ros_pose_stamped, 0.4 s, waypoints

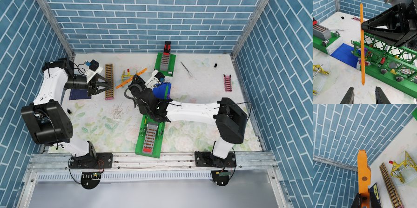R 316 81 274, 95 25 -16, -2 -47 -88, 12. L 288 208 257, 18 -91 -37, -96 -25 14, 30. Camera -171 13 890, 49 -3 -87, -1 -100 2
right_pose: {position: {x: 0.3160, y: 0.0809, z: 0.2744}, orientation: {x: -0.694, y: 0.314, z: -0.502, w: 0.409}}
right_gripper: {position: 0.0125}
left_pose: {position: {x: 0.2878, y: 0.2083, z: 0.2571}, orientation: {x: 0.680, y: -0.474, z: 0.404, w: 0.387}}
left_gripper: {position: 0.0300}

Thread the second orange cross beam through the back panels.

right_pose: {position: {x: 0.3152, y: 0.0776, z: 0.2809}, orientation: {x: -0.681, y: 0.325, z: -0.504, w: 0.421}}
right_gripper: {position: 0.0000}
left_pose: {position: {x: 0.2878, y: 0.2093, z: 0.2562}, orientation: {x: 0.680, y: -0.476, z: 0.402, w: 0.385}}
left_gripper: {position: 0.0301}
